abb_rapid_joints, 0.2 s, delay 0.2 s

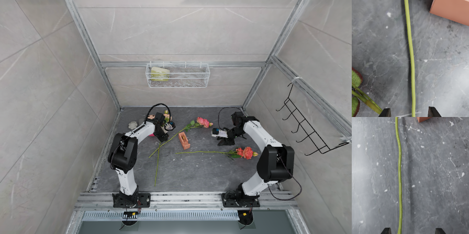R joints 1 95 76 -68 -29 -85, 301 -218 141, 3 50 -87, 100 -7 0, 40. L joints -20 107 77 -44 10 31, 372 140 71, 19 -26 -95, -79 -62 1, 36. Camera -126 62 889, 65 0 -76, 0 -100 0
T_ROB_R: MoveAbsJ [0.9,94.8,75.5,-68.2,-29.4,-84.9], vmax, fine, tool0;
T_ROB_R: g_MoveTo 39.9;
T_ROB_L: MoveAbsJ [-19.7,107.2,76.7,-44.1,9.8,30.8], vmax, fine, tool0;
T_ROB_L: g_MoveTo 36.0;

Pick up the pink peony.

T_ROB_R: g_MoveTo 40.1;
T_ROB_L: MoveAbsJ [-20.4,108.0,74.7,-40.8,9.4,30.2], vmax, fine, tool0;
T_ROB_L: g_MoveTo 36.2;
